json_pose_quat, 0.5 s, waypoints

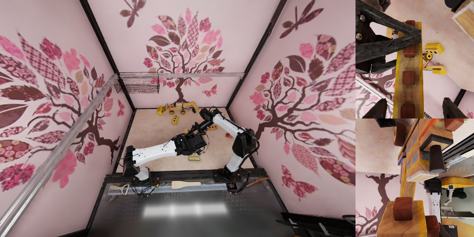R 249 -47 206, -30 75 -59, -93 -37 1, 43. L 214 -5 267, 82 -11 -56, -31 74 -60, 58. Camera -140 80 871, 64 -3 -77, -4 -100 0
{"right": {"position": [0.249, -0.047, 0.206], "rotation": [0.250, -0.738, 0.503, 0.375], "gripper": 0.043}, "left": {"position": [0.214, -0.005, 0.267], "rotation": [0.415, -0.293, 0.835, -0.214], "gripper": 0.058}}

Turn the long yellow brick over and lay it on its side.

{"right": {"gripper": 0.000}, "left": {"position": [0.238, -0.021, 0.246], "rotation": [0.409, -0.284, 0.839, -0.219], "gripper": 0.057}}
